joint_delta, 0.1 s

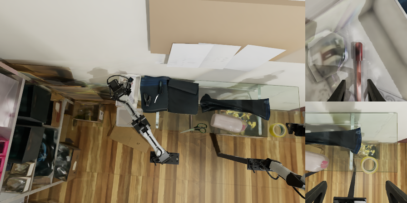R joints -13 76 98 -85 -7 -12, 268 -392 317, 47 2 -88, 2 -100 -1, 94. L joints 39 157 148 -64 23 68, 491 668 36, 46 -13 -88, -50 -86 -13, 34. Camera 124 442 1499, 19 2 -98, 7 -100 0

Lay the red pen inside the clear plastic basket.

L494519503511503488499
